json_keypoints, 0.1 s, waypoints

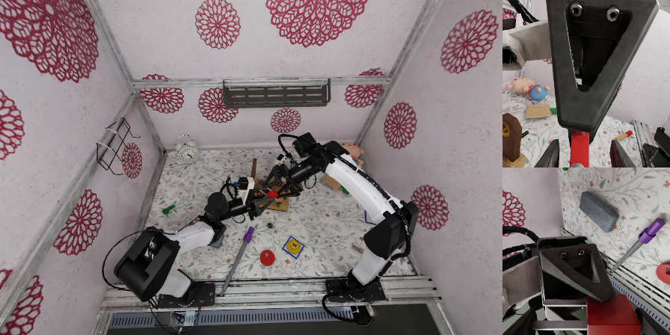R 266 -12 289, -16 78 -61, -3 -62 -78, 73. L 256 -2 268, 26 -96 12, -95 -23 23, 40. Camera -133 65 891, 64 -1 -77, -3 -100 -1
{"right": {"points": [285.2, -104.8, 362.4, 267.7, 17.4, 325.8, 265.3, -40.6, 252.6]}, "left": {"points": [224.7, 113.6, 253.9, 227.3, -8.3, 274.6, 283.9, 5.2, 260.8]}}

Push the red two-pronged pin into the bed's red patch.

{"right": {"points": [285.2, -105.1, 362.6, 267.5, 4.0, 309.0, 265.9, -28.8, 268.4]}, "left": {"points": [226.9, 111.5, 254.5, 229.3, -10.4, 275.6, 286.4, 3.2, 262.2]}}
